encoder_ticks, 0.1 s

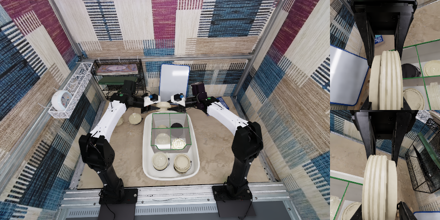R joints 23 106 94 -19 -55 -52, 400 15 288, 11 95 -30, 92 2 39, 35. L joints -13 101 100 -49 50 71, 394 82 299, 22 -84 -49, -92 0 -40, 29. Camera -138 43 891, 64 0 -77, -3 -100 -2
2314,3257,3115,1832,1417,1454,35,1899,3194,3187,1489,2618,2853,29

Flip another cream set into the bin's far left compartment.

2314,3255,3114,1833,1419,1450,55,1900,3195,3195,1483,2618,2861,22
